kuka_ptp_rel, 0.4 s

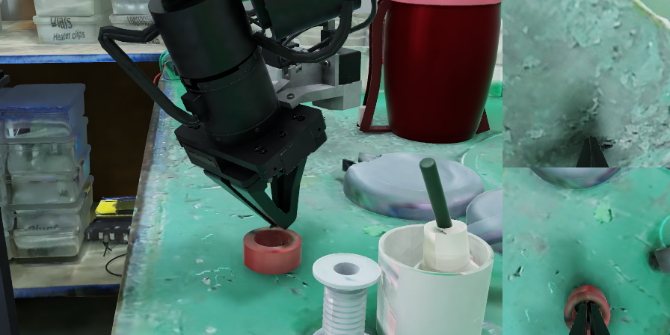R joints 3 118 83 -34 -13 -33, 460 -243 43, 32 25 -91, 62 -78 0, 5. L joints -30 130 101 -45 4 13, 426 54 24, 19 -19 -96, -70 -71 0, 0. Camera 420 -713 256, 3 94 -35, 100 -4 -1

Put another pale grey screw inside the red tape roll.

R: PTP_REL {A1 0.00, A2 0.01, A3 0.06, A4 0.00, A5 0.00, A6 0.00}
R: GRIP(2.4)
L: PTP_REL {A1 0.18, A2 -0.07, A3 0.01, A4 -0.18, A5 0.46, A6 0.07}
